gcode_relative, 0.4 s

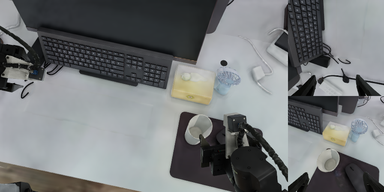R 254 -148 181, 76 28 -58, 35 -94 1, 92. L 319 385 198, 31 -13 -94, -95 3 -32, 69. Camera 58 4 811, 39 8 -92, 20 -98 0

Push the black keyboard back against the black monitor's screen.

T1 G91 G1 X0.0 Y0.0 Z0.0 A0.0 B0.0 C0.0 S93.0
T2 G91 G1 X1.3 Y-0.6 Z-0.5 A0.0 B-0.4 C0.0 S70.0
